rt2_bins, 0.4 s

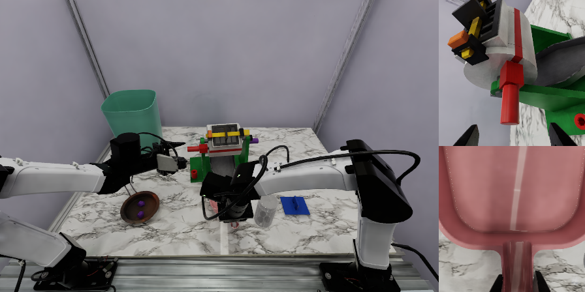R 162 -46 52, 26 3 -96, 11 -99 0, 23. L 319 130 193, 59 -78 -21, -42 -8 -90, 60. Camera -176 7 636, 77 -1 -64, 0 -100 1

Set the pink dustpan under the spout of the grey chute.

0 145 130 126 128 128 127 255 128 128 128 128 128 128 93
